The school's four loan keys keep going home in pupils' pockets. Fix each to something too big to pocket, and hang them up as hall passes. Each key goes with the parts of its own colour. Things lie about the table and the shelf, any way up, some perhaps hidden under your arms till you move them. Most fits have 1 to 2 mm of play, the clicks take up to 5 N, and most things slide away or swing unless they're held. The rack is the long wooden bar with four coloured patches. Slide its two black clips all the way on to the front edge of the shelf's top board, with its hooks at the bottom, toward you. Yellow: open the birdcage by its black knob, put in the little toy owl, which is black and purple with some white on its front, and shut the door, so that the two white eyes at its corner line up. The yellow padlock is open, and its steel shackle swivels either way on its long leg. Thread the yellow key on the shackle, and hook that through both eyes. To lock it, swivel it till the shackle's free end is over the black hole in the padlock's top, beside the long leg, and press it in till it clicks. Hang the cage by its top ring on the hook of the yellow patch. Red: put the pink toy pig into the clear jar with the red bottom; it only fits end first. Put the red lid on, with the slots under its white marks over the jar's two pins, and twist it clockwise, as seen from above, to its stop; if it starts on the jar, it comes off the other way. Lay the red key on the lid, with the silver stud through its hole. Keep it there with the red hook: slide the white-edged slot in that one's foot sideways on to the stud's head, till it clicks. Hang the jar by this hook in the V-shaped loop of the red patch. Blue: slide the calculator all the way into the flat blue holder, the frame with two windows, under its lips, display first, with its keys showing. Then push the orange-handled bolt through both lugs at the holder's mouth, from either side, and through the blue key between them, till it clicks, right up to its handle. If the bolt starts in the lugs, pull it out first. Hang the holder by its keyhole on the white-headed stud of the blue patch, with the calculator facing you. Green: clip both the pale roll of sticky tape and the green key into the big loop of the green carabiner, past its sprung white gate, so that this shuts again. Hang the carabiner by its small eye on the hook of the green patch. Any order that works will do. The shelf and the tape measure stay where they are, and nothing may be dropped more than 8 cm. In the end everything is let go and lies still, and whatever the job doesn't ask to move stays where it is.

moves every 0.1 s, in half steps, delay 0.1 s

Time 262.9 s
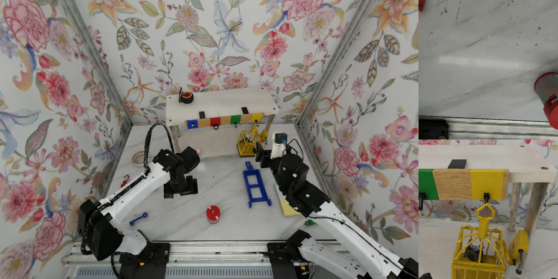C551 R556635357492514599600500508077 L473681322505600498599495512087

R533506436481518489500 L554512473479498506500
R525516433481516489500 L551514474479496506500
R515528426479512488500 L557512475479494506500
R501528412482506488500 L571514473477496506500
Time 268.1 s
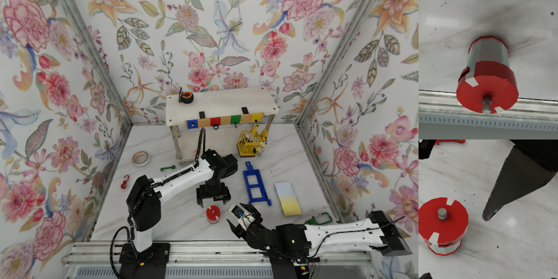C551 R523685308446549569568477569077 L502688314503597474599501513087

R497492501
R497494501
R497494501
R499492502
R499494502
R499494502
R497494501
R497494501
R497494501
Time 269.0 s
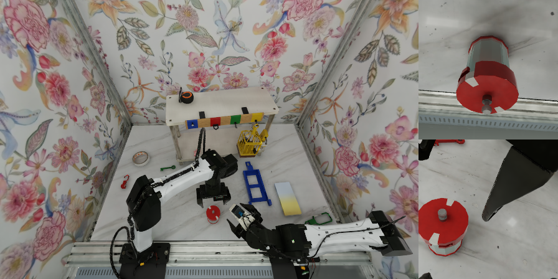C551 R523685308446548569569478569077 L502688314503597474599501513087

hold
hold
hold
L506520502502498497500
L513540502506498494500
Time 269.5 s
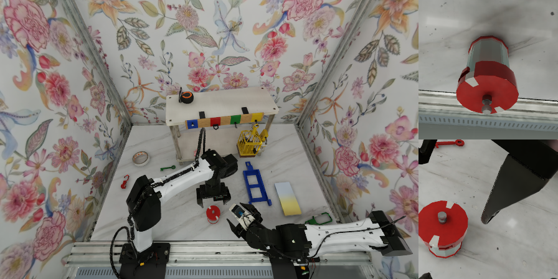C551 R523685308446548569569478569077 L503688314503597474599500513087

L510540499505498496500
L502542494
L499536490503498499500
L494538487
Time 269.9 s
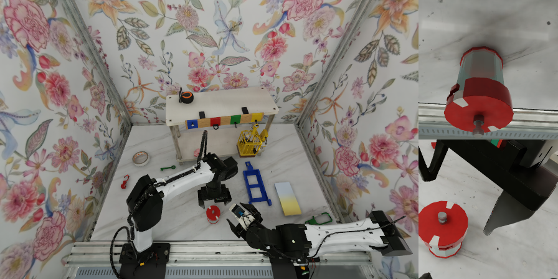C551 R523685308446548569569478569077 L504694315504597475599499513087

L495524489
L497518491
L496516492502498501500
L492518487
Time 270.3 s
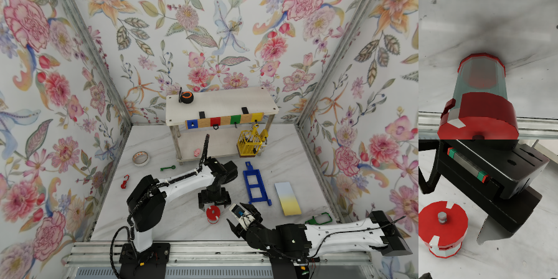C551 R523685308446548569569478569077 L504698313504597475599499512087

L491518489
L489520488
L489518488501496503500
L491514489
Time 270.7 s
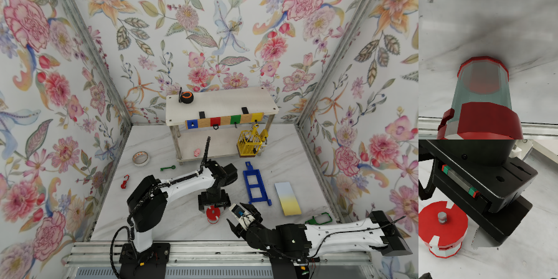C551 R523685308446548569569478569077 L503701312503597475599500512087

L493508493
L493504493
L492502494
L490502493
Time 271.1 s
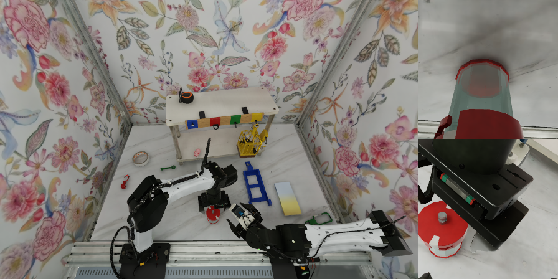C551 R523685308446548569569478569077 L504702312504597475599499512087

L488500492
L488500492
L490498493
L495494497
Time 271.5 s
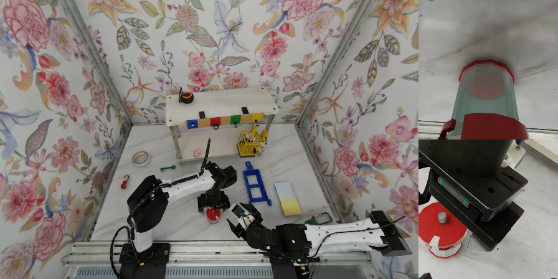C551 R523684308446548569569478569077 L503703311503597475599501513087

L498492499
L500496500
hold
hold
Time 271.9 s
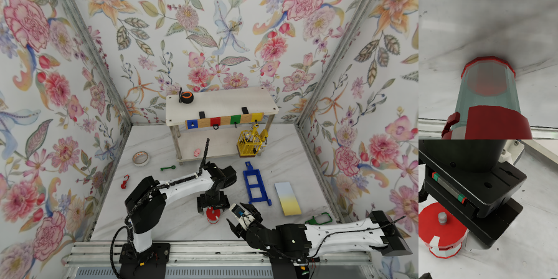C551 R523684308446548569569478569077 L502702311503597476599500514087

hold
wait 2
L500500500499502502460
L500500500499500502460
L500500500499500502460
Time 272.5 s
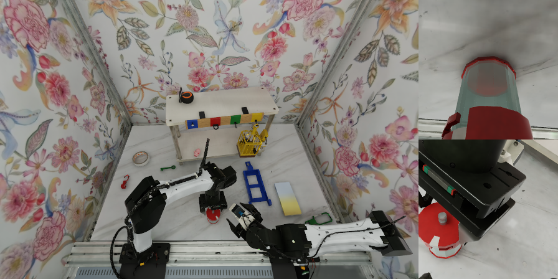C551 R523684308446548569569478569077 L502702311503597476599500514065

L500500500499500502460
L500500500499500502460
L500500500499500502460
hold
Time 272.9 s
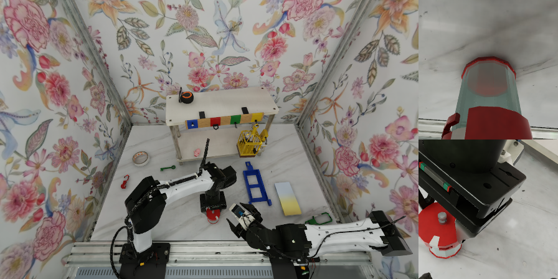C551 R523684308446548569569478569077 L502702311503597476599500514061

hold
hold
hold
hold
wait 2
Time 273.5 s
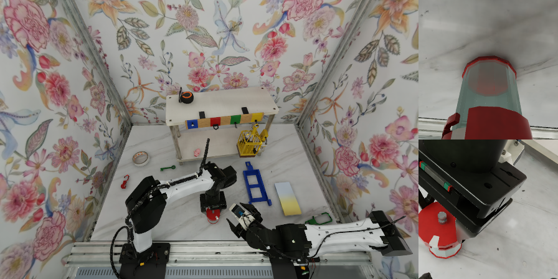C551 R523684308446548569569478569077 L502702311503597475599501514061

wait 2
L506474492494506494490
L511448483489510488490
L522432493484510473490
L527426503479508460490
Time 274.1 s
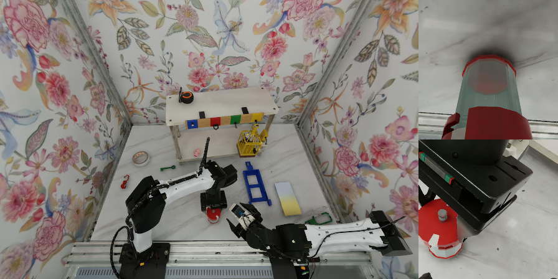C551 R523684308446548569569478569077 L503699311504596474599499512061

L523432513477504451490
L519434522478500447490
L521434523482500445490
L525430524483502443490
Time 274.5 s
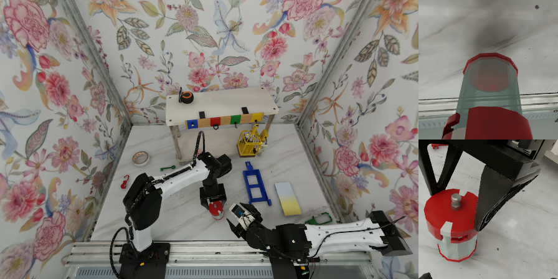C551 R523684308446548569569478569077 L505693314519591464598485514061

L528428526484502441490
L531428530485502440490
L525444517489502452490
L522458503492504466490
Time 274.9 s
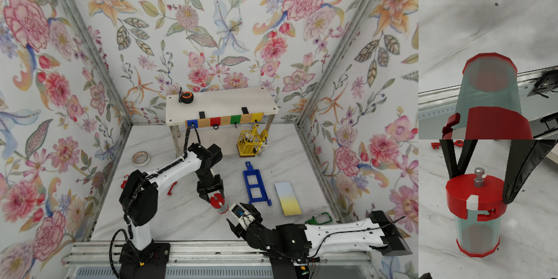C551 R523684308446548569569478569077 L507687320539582458592466518061

L519472493495506475490
L516476494498504482490
L515478496498502484490
L514480497498502484490
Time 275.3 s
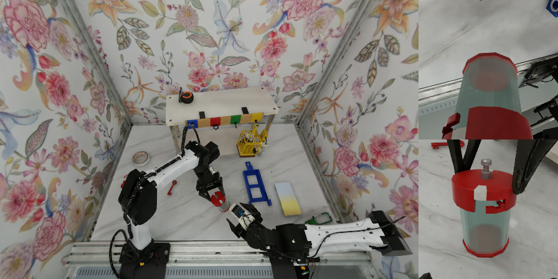C551 R523684308446548569569478569077 L507685321543579456590461518061

L513480499500502486490
L509484501501502488490
L509488501503500492490
L505490503
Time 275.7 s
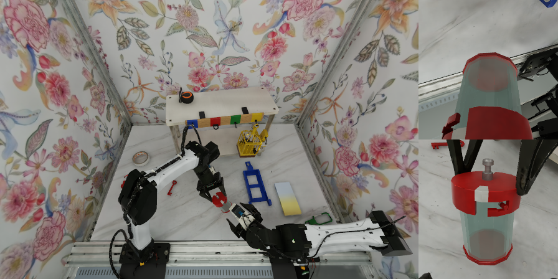C551 R523684308446548569569478569077 L509683320546576454588457518061

L502492504
L501494503
L500494500
hold
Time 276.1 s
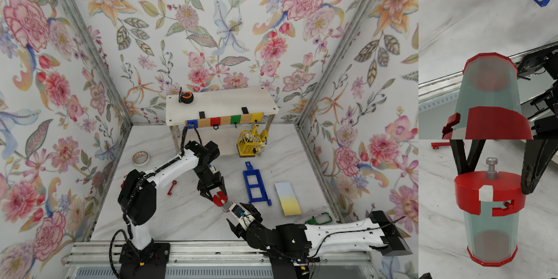C551 R523684308446548569569478569077 L509683320548575455588455517061

hold
hold
L497504501
L497504501
L497504501
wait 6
R480502513507494504500
R462504525512488508500
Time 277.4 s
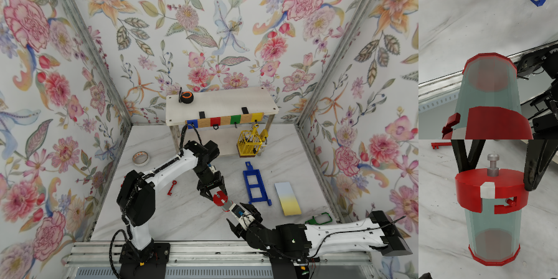C551 R522684308446547569569479569077 L509682320548575455587454517061

R465506520511488505500
R472524517508488498500
R476528515505490496500
R482532517502492497500
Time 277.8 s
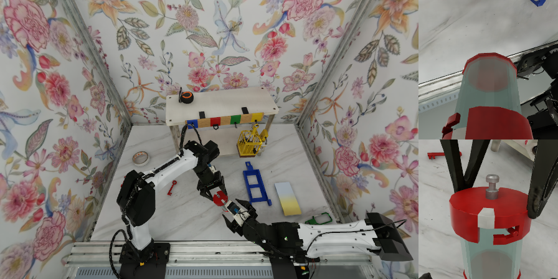C551 R518685313445543571569476568077 L509682320548575455587454517061

R489528512501494496500
R488524507499492497500
R489524505499492497500
R491528506498494496500
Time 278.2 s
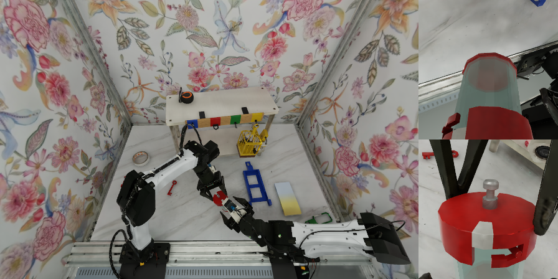C551 R516687316445543572569474568077 L509682320548575455587454517061

R492530504498494496500
R494530506498494496500
R494528506498494496500
R496528502498494496500
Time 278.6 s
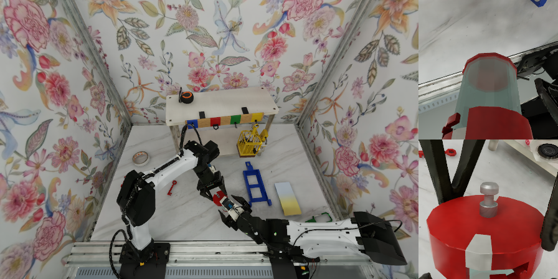C551 R515689319446543572569473567077 L509682320548575455587454517061

R497524498498494496500
R499520494498494496500
R502518494498494496500
R504518493498494496500
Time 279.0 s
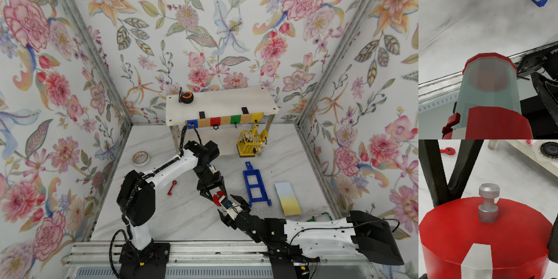C551 R514690320446544572569473567077 L509682320548576455587455517061

R504518493498494496500
R504518493498494496500
R503516495498494496500
R501508496
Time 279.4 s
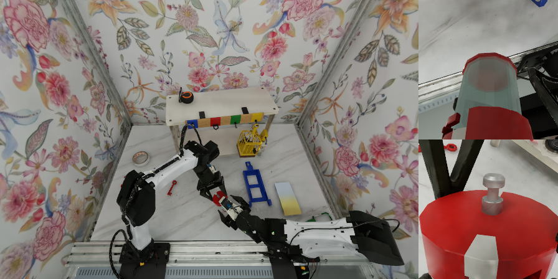C551 R515692319446545571568473568077 L509682320548576455587455517061

hold
hold
hold
hold
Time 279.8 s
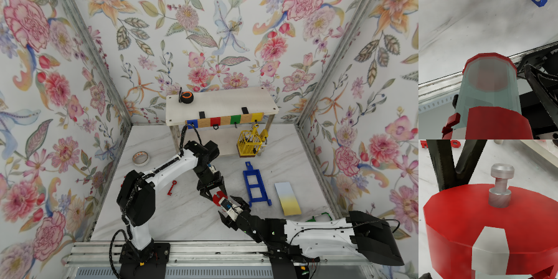C551 R514693319445546570566473570077 L509682320548576455587455517061

R500498500500502500460
R500498500502502501460
R502498501502502501460
R502498501500502500460
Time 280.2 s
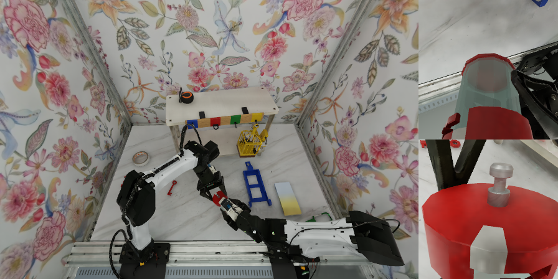C551 R515693319445546570566473570052 L509682320548576455587455517061

R503498502500502500460
R503500502500502500460
R502500501
R502498501
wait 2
L506502502497488501490
L512506503496476502490
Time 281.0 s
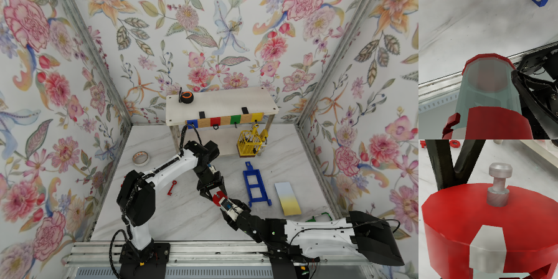C551 R515693319445546570566472570052 L509682320548576455587455518061

L511504505489466505490
R498494503 L508496506488462507490
R495490504503500507490 L506492506484458509490
R495490504503500507490 L506492506483458508490
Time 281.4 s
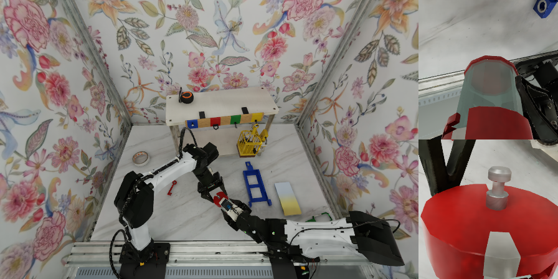C551 R516694319447548570566472570052 L510684320552574458585459533061

R493490503501500506490 L504492508481456507490
R494490501 L504492508479456506490
R494490501 L503492507479456506490
R494490501 L501494506481458507490
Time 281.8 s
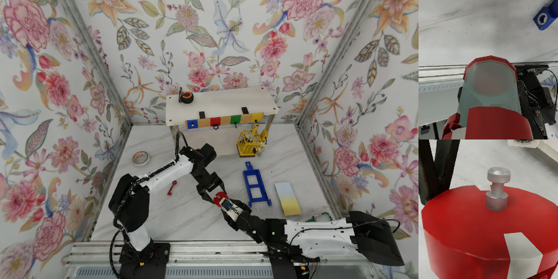C551 R515694319446547570566472570052 L510684320558572461577469556061

R494492501 L499494504481460507490
R494492501 L499496502483462508490
R496494499 L497496501481462507490
R496494499 L497498498480462508490
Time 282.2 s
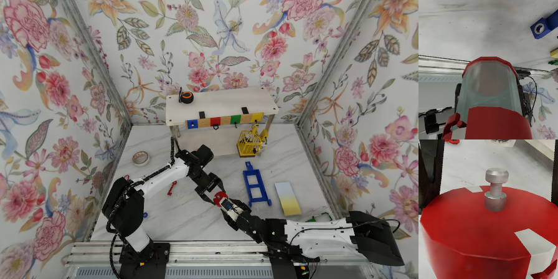C551 R515693319446547570566472569052 L510683320562570465568475569061

R496494499 L498498499486472507490
R499494502 L498498499491482506490
R501496503 L499498502494488506490
R501494503 L500498500494488506490
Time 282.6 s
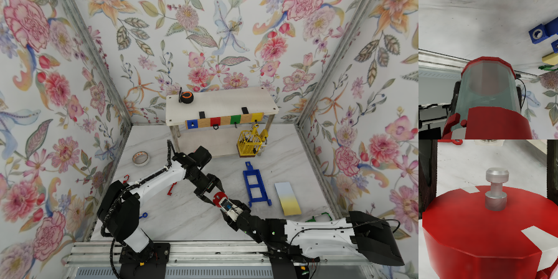C551 R515693318445547569566473571052 L509683319564570467561480576061

R501494503 L500498500494488506490
R501494506 L500498500494488506490
R501494506 L499498502492490504490
R501496503 L499500502492490504490
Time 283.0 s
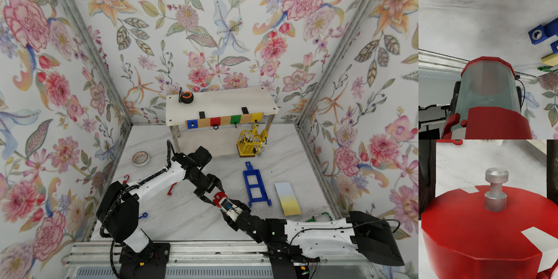C551 R515693318445547569566473571052 L509683319564570468561480577061

R501496503 L499500502493492503490
R501496503 L499500502493492503490
R501496503 L499500502493494503490
R501496503 L501500503494494501490
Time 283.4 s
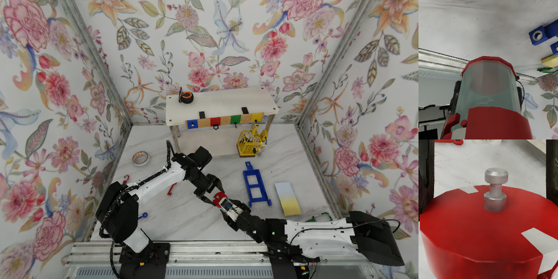C551 R515693318445547569565473571052 L509683319563571469560481578061

R501496503 L501500503494494501490
R502496504 L501500503494494501490
R502496504 L499500502494496501490
R502496504 L499500502496496502490
